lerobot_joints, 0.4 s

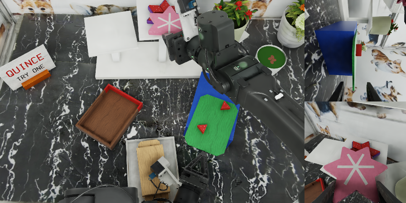R joints 30 97 84 -12 2 1, 457 -44 273, 79 42 -44, 47 -88 1, 65. L joints -87 126 48 72 -63 -96, 183 -117 87, 92 -39 -5, 5 -1 100, 35. Camera -17 6 836, 44 1 -90, 2 -100 -1
{"right_j1.pos": 29.8, "right_j2.pos": 97.2, "right_j3.pos": 84.2, "right_j4.pos": -12.4, "right_j5.pos": 1.9, "right_j6.pos": 0.6, "right_grip.pos": 71, "left_j1.pos": -86.7, "left_j2.pos": 126.0, "left_j3.pos": 48.0, "left_j4.pos": 72.0, "left_j5.pos": -62.7, "left_j6.pos": -96.3, "left_grip.pos": 38}

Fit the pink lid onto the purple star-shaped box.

{"right_j1.pos": 28.0, "right_j2.pos": 104.8, "right_j3.pos": 91.3, "right_j4.pos": -9.8, "right_j5.pos": 0.5, "right_j6.pos": -0.9, "right_grip.pos": 55, "left_j1.pos": -86.7, "left_j2.pos": 126.0, "left_j3.pos": 48.0, "left_j4.pos": 72.0, "left_j5.pos": -62.7, "left_j6.pos": -96.3, "left_grip.pos": 38}
